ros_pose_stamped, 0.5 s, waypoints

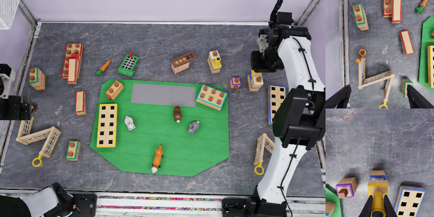R 476 -349 80, 18 -1 -98, 1 -100 2, 16. L 267 415 196, 41 0 -91, 1 -100 0, 84. Camera -1 -28 863, 38 3 -93, 3 -100 -2
right_pose: {position: {x: 0.4764, y: -0.3486, z: 0.0804}, orientation: {x: 0.996, y: 0.006, z: 0.089, w: 0.007}}
right_gripper: {position: 0.0164}
left_pose: {position: {x: 0.2665, y: 0.4153, z: 0.1958}, orientation: {x: 0.978, y: 0.003, z: 0.209, w: 0.001}}
left_gripper: {position: 0.0839}

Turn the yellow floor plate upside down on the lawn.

right_pose: {position: {x: 0.4769, y: -0.3486, z: 0.0773}, orientation: {x: 0.996, y: 0.005, z: 0.092, w: 0.009}}
right_gripper: {position: 0.0000}
left_pose: {position: {x: 0.2662, y: 0.4152, z: 0.1961}, orientation: {x: 0.978, y: 0.005, z: 0.210, w: 0.003}}
left_gripper: {position: 0.0846}
